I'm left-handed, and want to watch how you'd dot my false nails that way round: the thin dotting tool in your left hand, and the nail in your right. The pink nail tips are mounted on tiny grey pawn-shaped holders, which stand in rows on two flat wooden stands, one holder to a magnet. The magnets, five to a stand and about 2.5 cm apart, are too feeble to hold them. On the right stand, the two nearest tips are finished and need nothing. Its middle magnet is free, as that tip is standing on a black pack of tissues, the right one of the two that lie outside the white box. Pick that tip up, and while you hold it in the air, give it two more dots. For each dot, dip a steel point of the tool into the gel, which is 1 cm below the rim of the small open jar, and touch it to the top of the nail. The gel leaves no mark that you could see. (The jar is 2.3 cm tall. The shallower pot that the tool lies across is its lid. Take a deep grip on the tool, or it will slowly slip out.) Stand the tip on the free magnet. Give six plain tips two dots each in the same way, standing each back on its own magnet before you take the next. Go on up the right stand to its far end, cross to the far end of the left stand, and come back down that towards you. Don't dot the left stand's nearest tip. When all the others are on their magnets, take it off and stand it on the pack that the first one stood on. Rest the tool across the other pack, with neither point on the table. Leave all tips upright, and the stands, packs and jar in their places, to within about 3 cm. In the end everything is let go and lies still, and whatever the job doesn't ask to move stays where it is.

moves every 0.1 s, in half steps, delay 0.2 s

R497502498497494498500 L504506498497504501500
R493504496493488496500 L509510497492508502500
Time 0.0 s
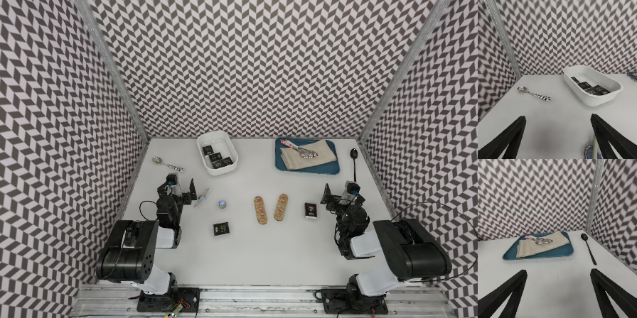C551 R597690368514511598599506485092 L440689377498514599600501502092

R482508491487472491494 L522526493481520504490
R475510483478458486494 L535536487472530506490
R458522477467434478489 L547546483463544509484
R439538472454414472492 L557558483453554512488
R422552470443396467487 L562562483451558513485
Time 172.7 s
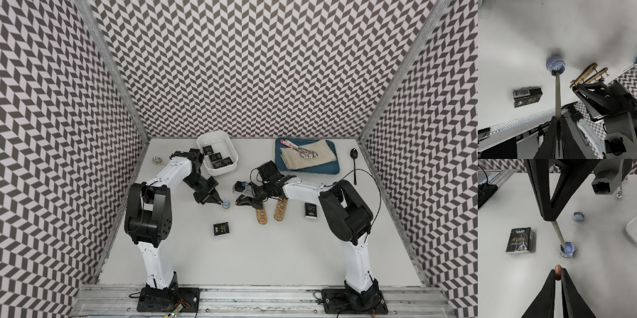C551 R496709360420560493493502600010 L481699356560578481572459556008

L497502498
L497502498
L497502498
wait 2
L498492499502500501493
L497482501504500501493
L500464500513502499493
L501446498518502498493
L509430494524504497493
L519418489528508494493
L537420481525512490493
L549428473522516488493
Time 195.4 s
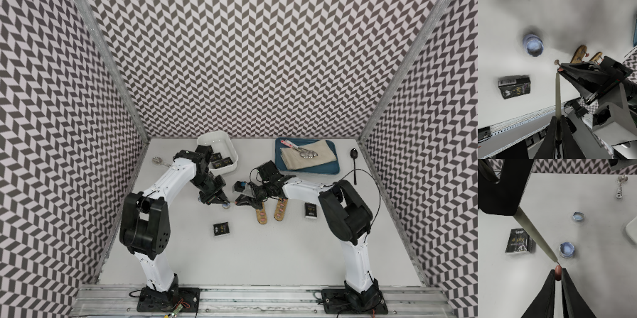C551 R496708361420560493493502600011 L489690351558579483577453543008

L505476496507502497493
L505476496508502496493
L507476497508502496493
L505476496508502496493
L506478499505502496493
L507482497503502495493
L506490499
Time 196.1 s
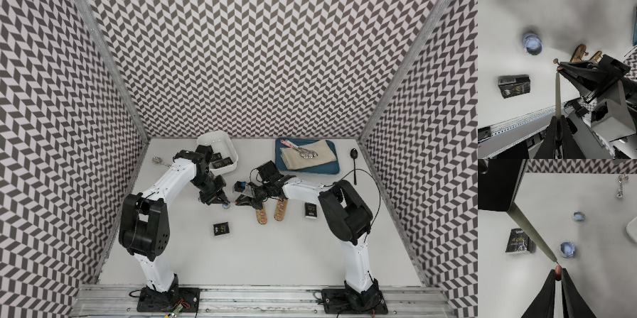C551 R496709360421560493493502600011 L489688351558580485577452542008

L503494499
L502494501
L501496503
L501496503
L501498503
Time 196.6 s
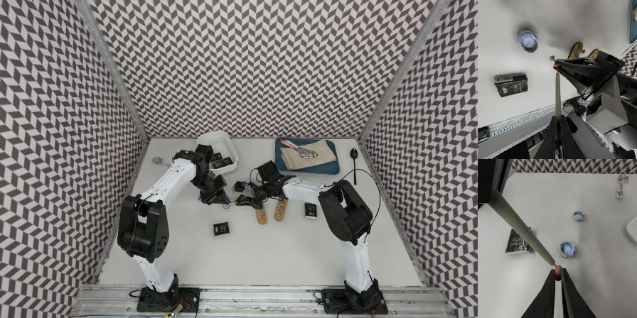C551 R496709360421560493493502600011 L489687350560579485576451542008

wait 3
L499504502
L500508500499500502493
L500510500496500502493
L502514501
L502516501
L502518501493500503493
L502518501493500503493
L502518501493500503493
L500518500493500503493
L500518500493500503493
L500516500
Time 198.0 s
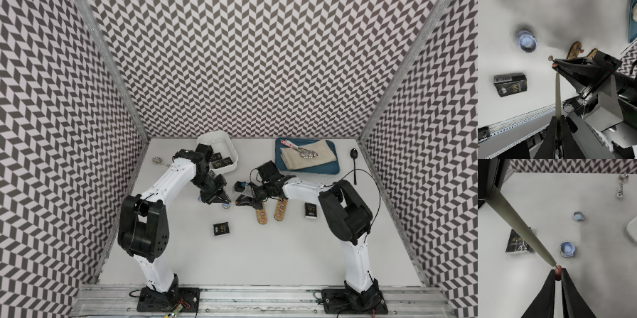C551 R496709360421560493493502600011 L490687351560579484576450542008

L500510500
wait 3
L502492497504502501493
L504482493507502500493
L499478497508500498493
L489472502511496498493
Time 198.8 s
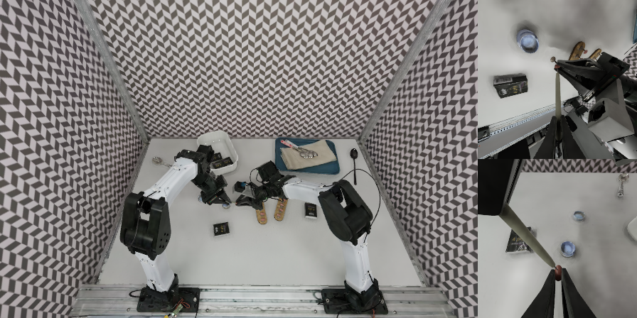C551 R496709360421560493493502600011 L490689350559579482577452542008

L474474514510490499493
L462480521508486498493
L452492528504482501493
L450500529502482501493
L458510523499484502493
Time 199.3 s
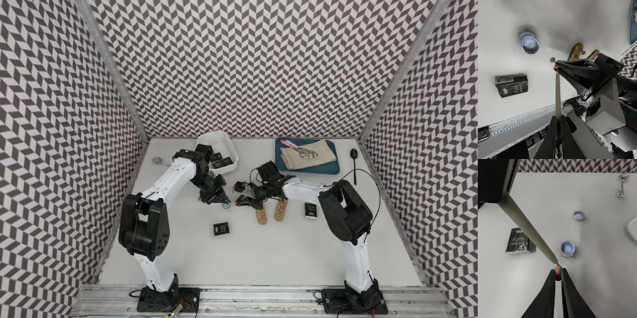C551 R496709360421560493493502600011 L487688352560579486575451545008

L466518518494488501493
L477526513492492502493
L482532509489494502493
L489532505491496503493
L491528503491498503493
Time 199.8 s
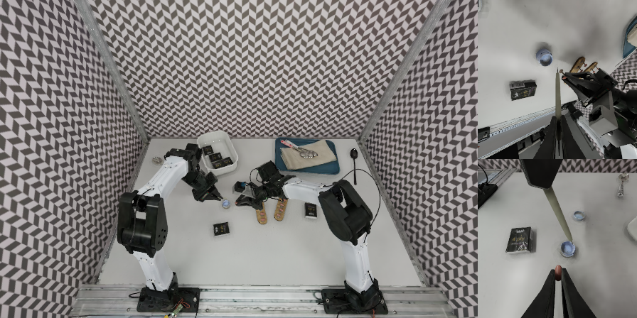C551 R496709360421560493493502600011 L481691356560579487572454552008

L491528503491498503493
L492530502491498503493
L492524502492498502493
L493520500494498501493
L493516500
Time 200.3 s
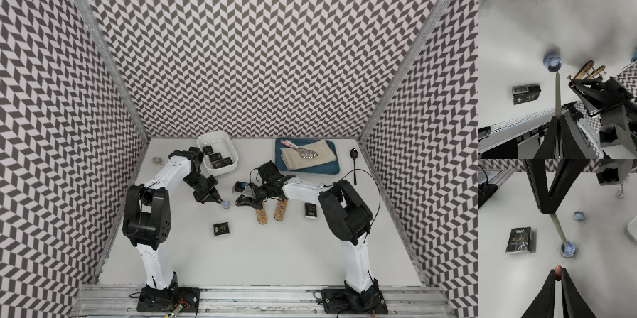C551 R496709360421560493493502600011 L481697356559578481572459555008

L493514500496498502493
L492512502
L493510500
L493506500
L492506502
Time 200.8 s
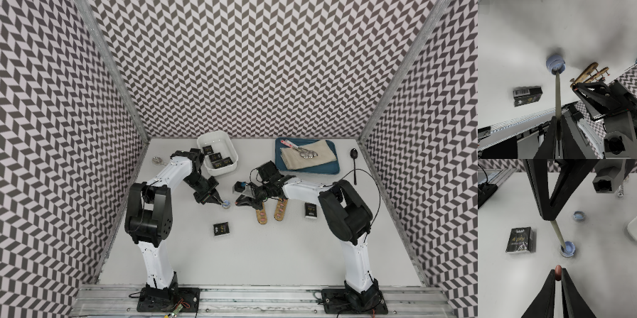C551 R496709360421560493493502600011 L481699356559578480572460556008

L492506502
L492506502
L493506500
L494506501
L496504499
L498506499
L498504499
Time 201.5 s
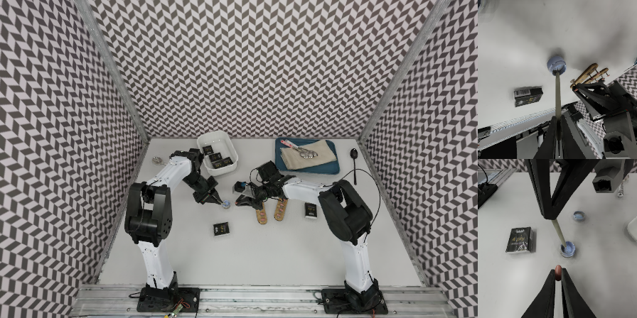C551 R496709360421560493493502600011 L481699356559578480572460557008

L498504499
L498504499
L498504499
L498504499
L498504499
L498504499
L498504499
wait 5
L500492500503500499493
L500482500507500500493
L501464498513500499493
L503448499518502498493
L511432495524504497493
L521418490528508494493
L535414483525512490493
L548420474524516489493
L552438472517516489493
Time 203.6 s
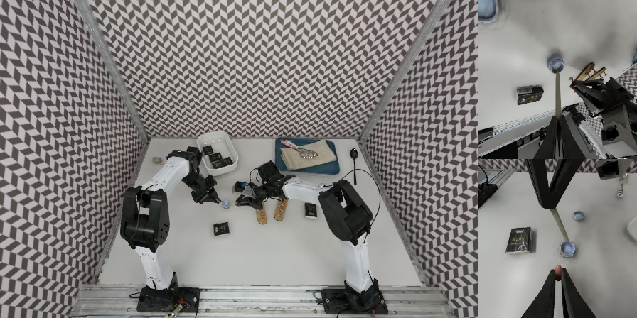C551 R496709360421560493493502600011 L480694355557581486574457552008

L549452473512516489493
L540462479507512490493
L533468483506510492493
L524468489506506492493
L519468493504504491493
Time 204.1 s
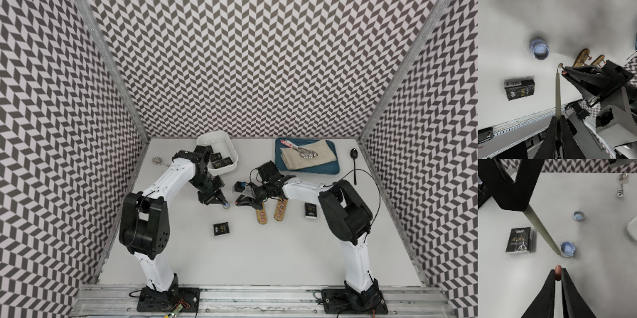C551 R496709360421560493493502600011 L487691351556581484578455544008

L516468494504502491493
L516468494504502491493
L516468494504502491493
L516468494504502491493
L515468496504502491493
L512470496506502492493
L510472499506502492493
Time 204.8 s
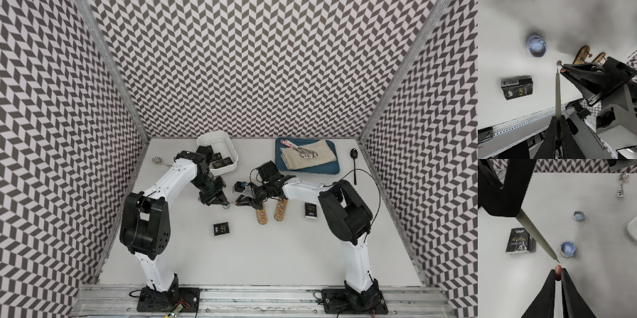C551 R496709360421560493493502600011 L488691351557580483578454543008

L506480502506500494493
L505488503
L502498504
L501502503
L499504504
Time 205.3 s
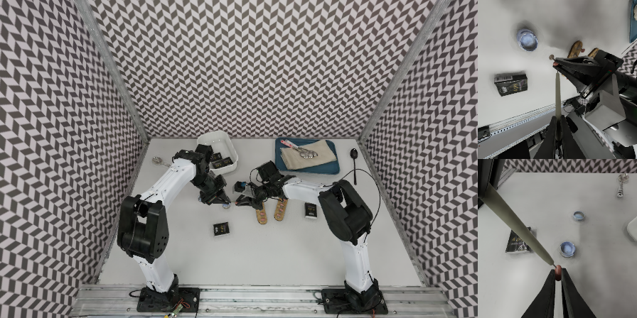C551 R496709360421560493493502600011 L490687350560579485576450541008

L499504504
L499504504
L499504502
L499504502
hold
hold
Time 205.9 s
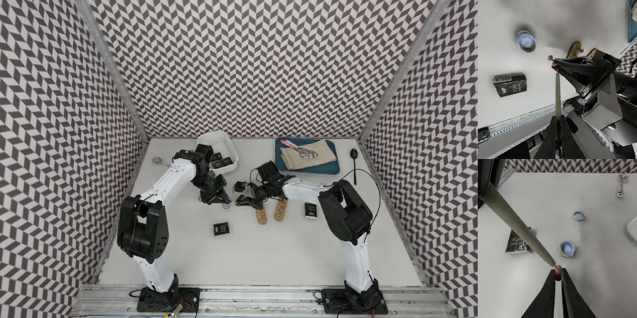C551 R496709360421560493493502600011 L490687351560579485576450541008

hold
L498506499496500502493
L497510501
L499512502
L499516502493500503493
L499518502493500503493
L499520502492500502493
L497516501493500503493
L498512499
L498510499
L498510499
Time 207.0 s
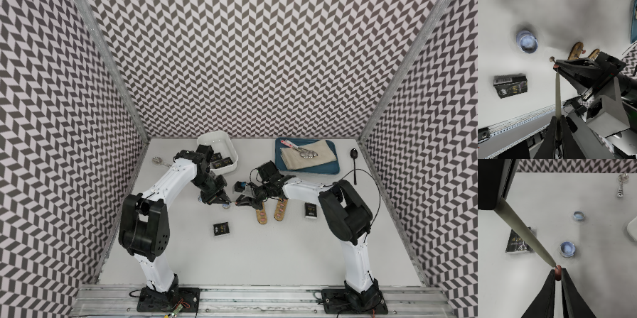C551 R496709360421560493493502600011 L490688351559579484576451542008

L498510499
L498508499
L498508499
L498506499
hold
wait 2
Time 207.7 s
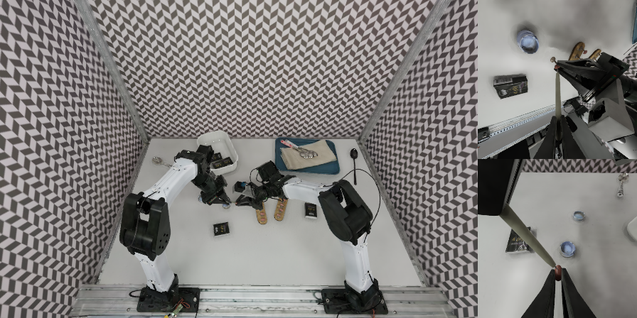C551 R496709360421561493492502600011 L490689351559579483577452542008

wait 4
L501494498503502499493
L503486495506502499493
R509496501 L499480497507500500493
R519496500 L496474499508500498493
R535480497 L483476508508494498493
R552466491 L473476516508490498493
R575458488504498493500 L463482523508486498493
R589456485508494488500 L457486529507484497493
R594472481508492484500 L462490525506486499493
R596494475507490478500 L470494521503488499493
R584522471504492479500 L477496516503492499493
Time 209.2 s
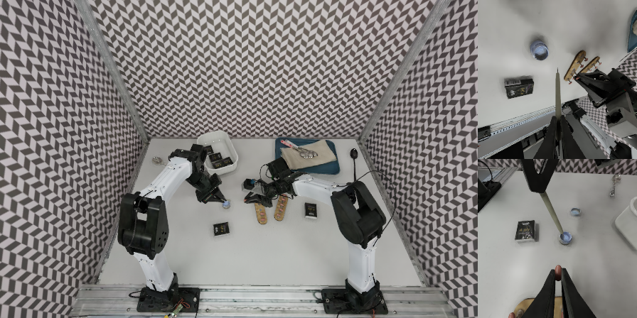C551 R508702361422563495492498600011 L483689354560579487573453549008

R568538473502492479500 L481498514501492498493
R546538478501494484500 L488496511
R529530485502496489500 L493494507
R519520489500498493500 L497492505
R514514493500500493500 L498492506
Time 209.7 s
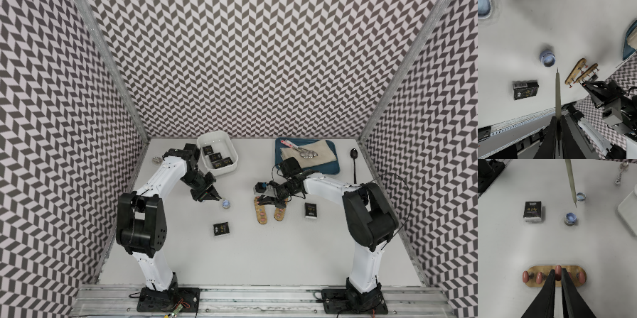C551 R519706359427568494488496599011 L480690356560579489572454552008

R512510496 L498492506
R512510496 L498492506
R512508496 L499492504
R512508496 L499492504
R511506495 L501492503
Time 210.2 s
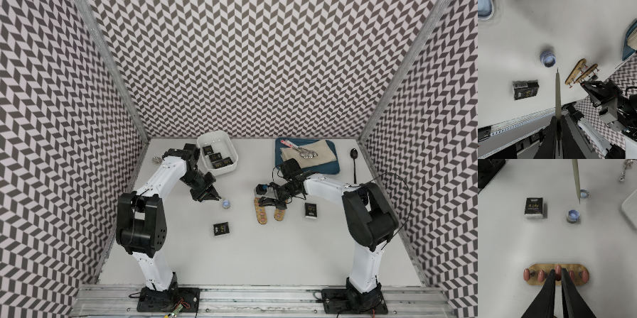C551 R519707358428569494488496599011 L480690356560579489571454553008

R508504496 L502492504
R505500496 L503494502
R504496498 L502494501
R503496499 L502494501
R500494500 L502494501
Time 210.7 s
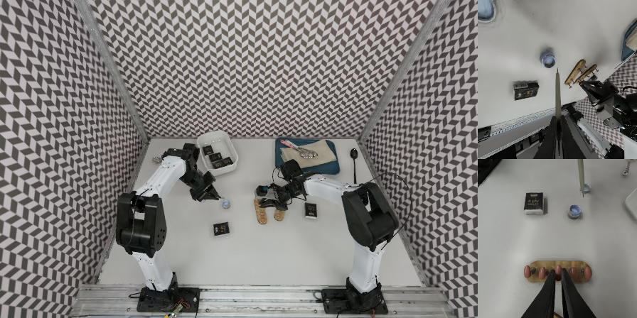C551 R520708358430571494488497599011 L480690356560579490571453553008

R500496500 L502496501
R498496499 L502496501
L502496501
hold
hold
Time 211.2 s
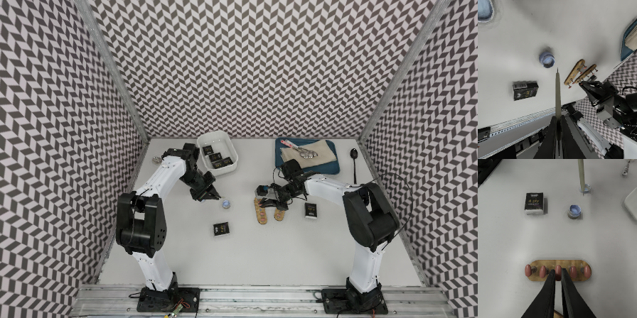C551 R521708358430571494488497599011 L480690356560579490571453552008

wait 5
R501504503
R501510506
R501518503496500499500
R501524503
R501532503494500498500
R501538503492500497500
R501542503492500497500
R501544503492500497500
R501538503494500498500
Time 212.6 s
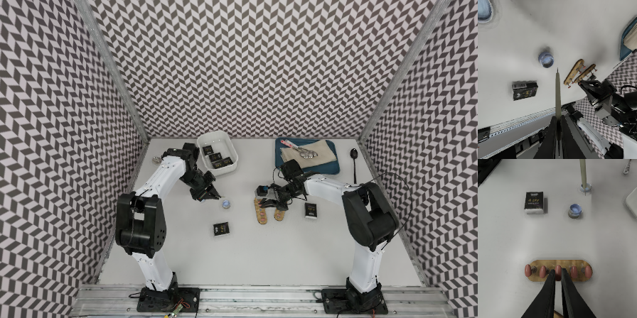C551 R521710357430571493488498599011 L480689356560579490571452552008

R499536504494500498500
R501532503
R501530503
R499526504
R499524504
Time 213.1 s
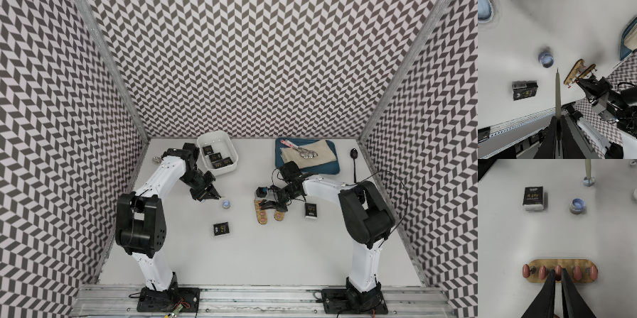C551 R521712357431572492488500599011 L480689356560579490571452552008

R499524504
R501524503
R501520503
R499508504
R499500504
hold
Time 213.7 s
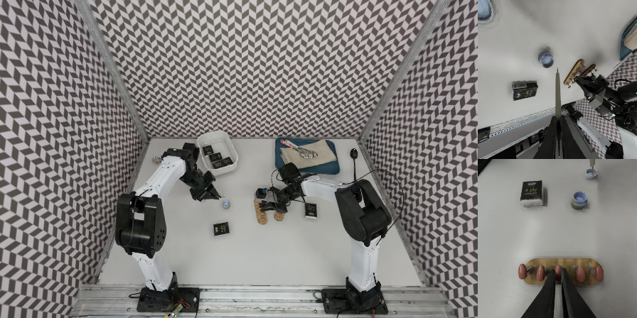C551 R521715357431572490488502599011 L480689356560579490571452552008

hold
R499500502500500500514
R499500502500500500507
hold
R498496503
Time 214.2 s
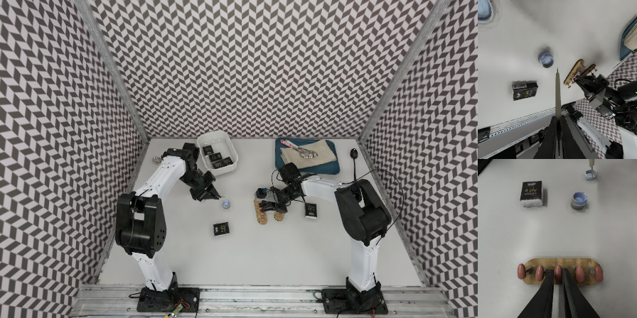C551 R521715357431572490488502599021 L480689356560579490571452552008

R498494503
R499496502
hold
R500490500
R500480500503500502500
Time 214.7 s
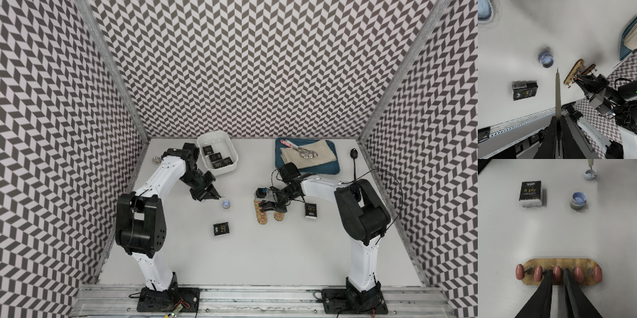C551 R521715358431572490488502599018 L480689356560579490571452552008

R499466502506500502500
R500454500509500504500
R500440500511500505500
R500428500513500506500
R501436498511500505500
R502448497509500504500
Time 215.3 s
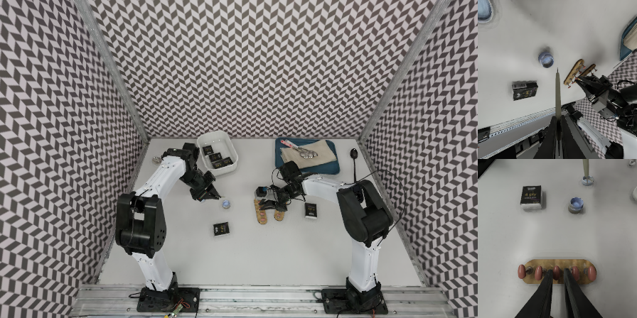C551 R521710358430571493488498599018 L480689356560579490571452552008

R504464486
R505472474502500501500
R507482464498500499504
R507492457497502498505
R508504462
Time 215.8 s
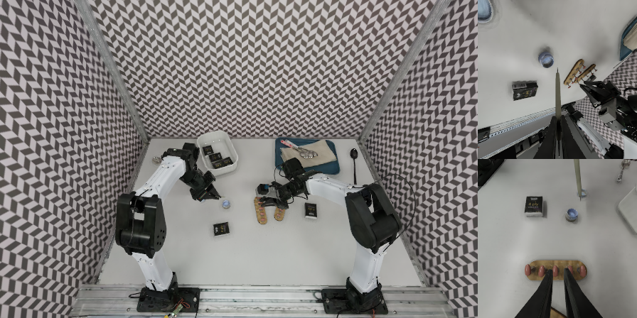C551 R521705358428570495488494599019 L480689356560579490571452552008

R504512469
R498510482
R496506488
R496500492
R497498491
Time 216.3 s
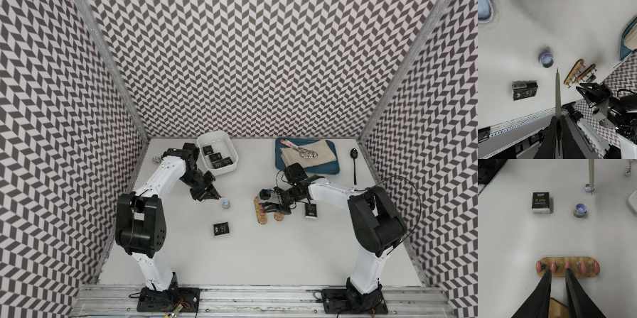C551 R523708353429570494489497599022 L480689356560579490571452552008

R498498489
R499498487
R499498487
R499498487
R498496489
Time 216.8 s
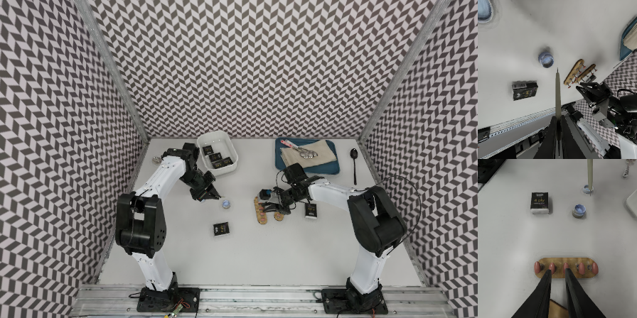C551 R523708354429570495489496599022 L480689356560579490571452552008

R498492496
R498492499
R499496502
hold
hold
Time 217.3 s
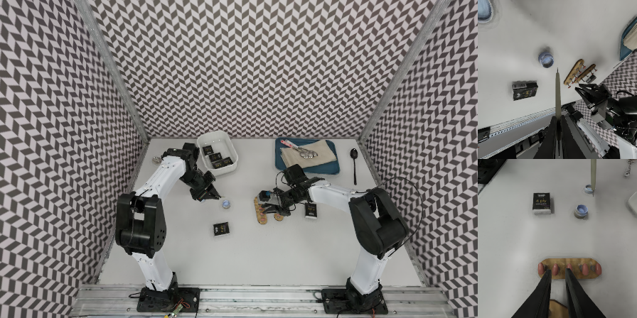C551 R522707352429570496489496599022 L480689356560579490571452552008

hold
R498506496498498499495
R496512495496498499495
R496518495
R498526496494500498500
R501534496492500497500
R501540496491500496500
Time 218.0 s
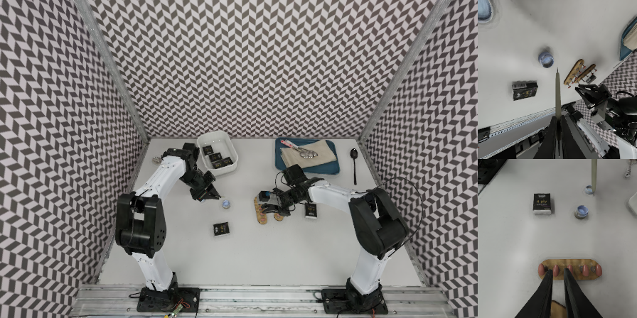C551 R522708352429570495489495599018 L480689356560579490571452552008

R502542494489500495500
R502542494489500495500
R502538494491500496500
R502536497491500496500
R502532497492500497500
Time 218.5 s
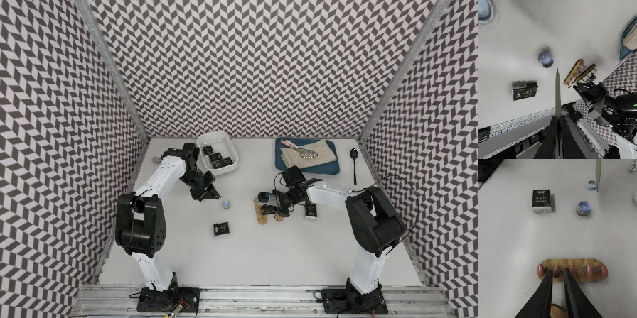C551 R522711352430571494489498599018 L480689356560579490571452552008

R501528496492500497500
R501524496494500498500
R502524497494500498500
R502524494492498497500
R502522494492498497500
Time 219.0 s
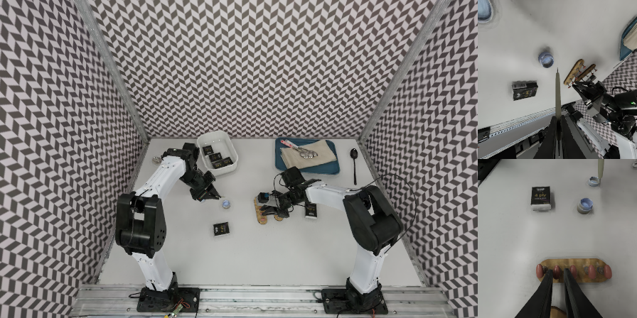C551 R522712352430571494489499599018 L480689356560579490571452552008

R501518496495498497500
R501508498
hold
hold
hold
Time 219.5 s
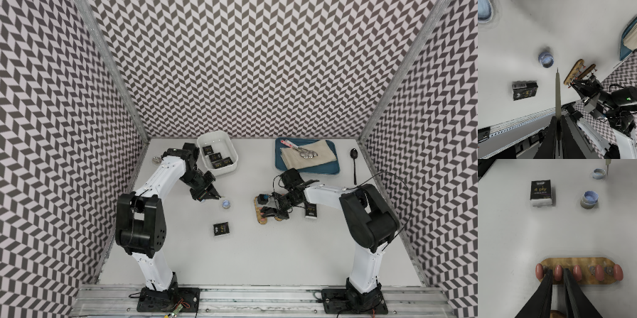C551 R522715351431572491489502599018 L480689356560579490571452552008

hold
R498496503
R498496503
hold
hold
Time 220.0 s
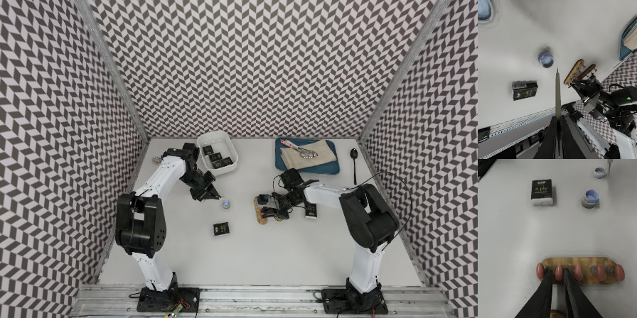C551 R522715351431572491489502599018 L480689356560579490571452552008

hold
R500498500500502500495
R500498500500502500495
R500498500500502500494
R500500500500500500495
R500500500500500500495
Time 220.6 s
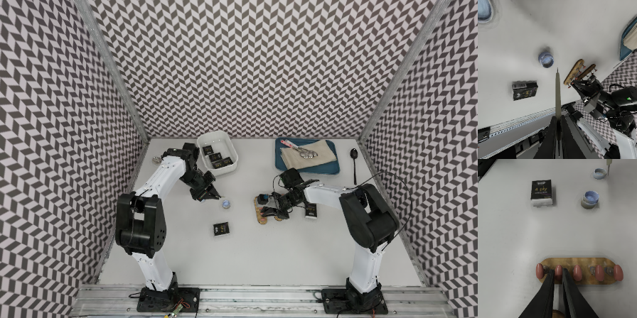C551 R522715351431572491489502599012 L480689356560579490571452552008

R500500500500500500495
R500500500500500500495
R500500500500500500495
R499492502502500501507
R499484502503500502500
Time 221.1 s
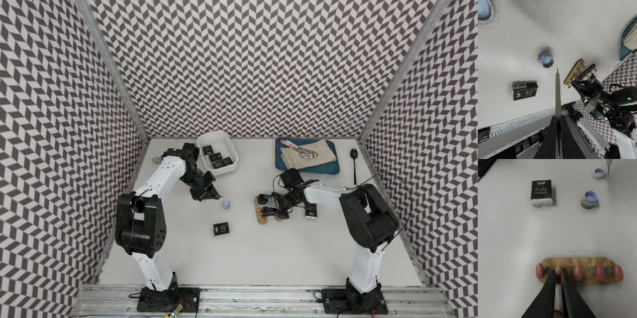C551 R522715351431572491489502599010 L480689356560579490571452552008

R499470502507500504500
R498456503508500506500
R498442503512500508500
R499434502513500506500
R488438504507502507500 L500506500
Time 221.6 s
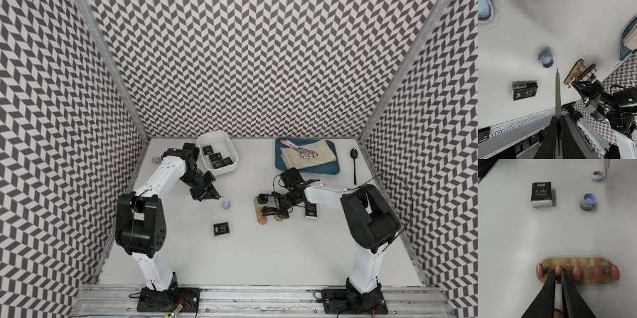C551 R522712352430571493489499599011 L480689356560579490571452552008

R479446506503502507500 L500512500497500501493
R451460516499502509500 L500522500493500500493
R431470524495504511500 L500532500489500502493
R412482531490504515500 L500542500486500503493
R406498534487506516500 L500550500483500503493
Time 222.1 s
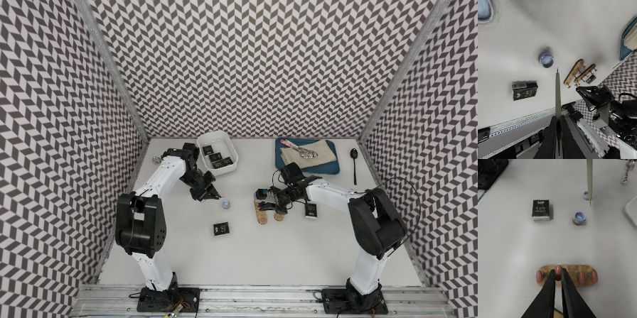C551 R516703354427569496489494599011 L480689357560579490571452552008

R415506530486508514500 L498548499483500503493
R421502529489508517500 L499544497486500503493
R440506525492506516500 L499536497487500501493
R453514524494504513500 L499532497489502502493
R472516517496504509500 L499532497489500502493
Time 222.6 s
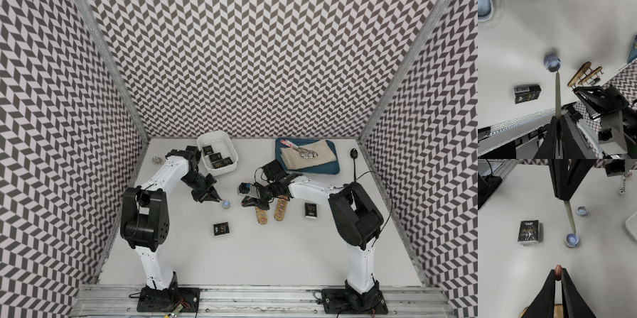C551 R500706358423564493491501600011 L480695357560579485571457555008

R482512512499502509500 L499530497489500502493
R487500508500500507500 L499524497492500502493
R489498505500500507500 L499520497493500500493
R492500502498500506500 L499518497494500501493
R492500502498500506500 L499518497494500501493
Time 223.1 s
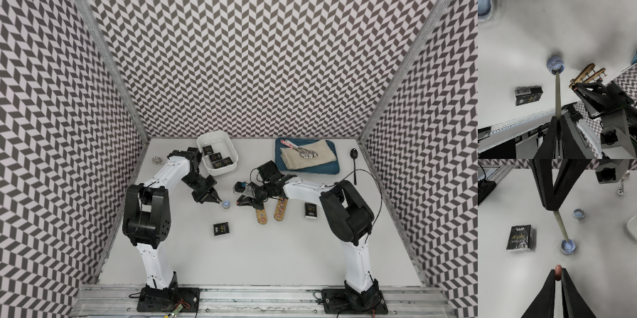C551 R497709360422562493493502600011 L480697356559579482571459556008

R494500501 L499518497494500501493
R494502501 L499516497494500501493
R496502499 L499512497
L499506497
L499506497
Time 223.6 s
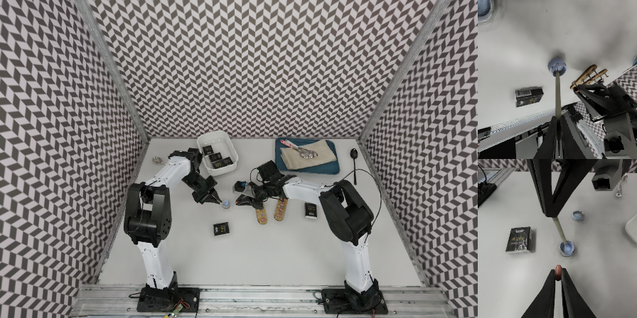C551 R496709361421561493493502600011 L480699357559578481572460557008

L499504497
L499506497
L499504497
L499504497
L499504497
L499504497
L499504497
L498504496
L497504498
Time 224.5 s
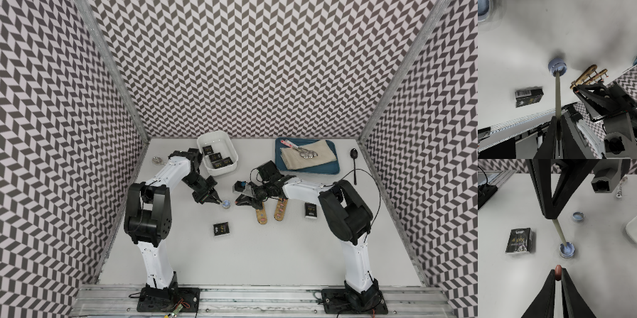C551 R496708361420560493493502600011 L480699357559578481571460557008

L497504498
L497504498
L497492498502502501493
L498482499506502502493
L498464499512502501493
L501448498517502499493
L507432493524504497493
L517416489529506495493
L530416484528512494493
